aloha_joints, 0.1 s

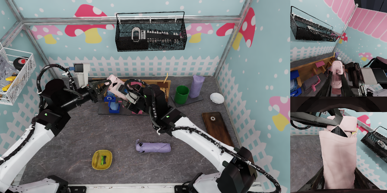R joints 41 79 67 -2 -4 -29, 338 9 321, 68 70 -24, 71 -53 46, 58. L joints -23 69 64 6 30 -27, 335 74 393, 61 -79 0, -71 -54 45, 18. Camera -116 -70 882, 61 0 -79, -1 -100 0
[-0.395, 1.209, 1.108, 0.104, 0.524, -0.463, 0.18, 0.720, 1.371, 1.173, -0.029, -0.075, -0.512, 0.61]

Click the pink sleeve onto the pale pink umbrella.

[-0.393, 1.199, 1.106, 0.126, 0.527, -0.462, 0.00, 0.716, 1.373, 1.161, -0.052, -0.060, -0.517, 0.18]
